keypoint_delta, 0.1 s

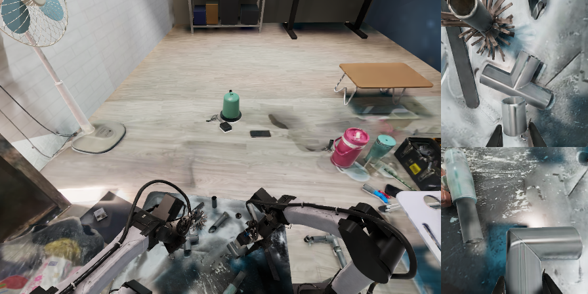R 85 796 242, -60 71 -37, -53 0 85, 29. L -148 765 271, 19 96 21, 60 6 -80, 19. Camera 848, 0 73 68, 100 0 0

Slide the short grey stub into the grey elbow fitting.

R500500500484500525515500475 L508499500511496497538497485
